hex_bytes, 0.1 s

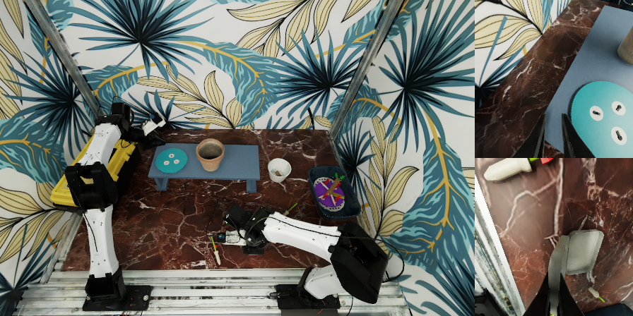R 67 827 278, 0 99 16, -1 -16 99, 9. L -303 725 664, 65 67 35, 48 0 -88, 21. Camera 882, 2 78 62, 100 -2 0

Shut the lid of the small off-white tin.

7FA8087ED8A77F9812F1F800800800800800800C8A
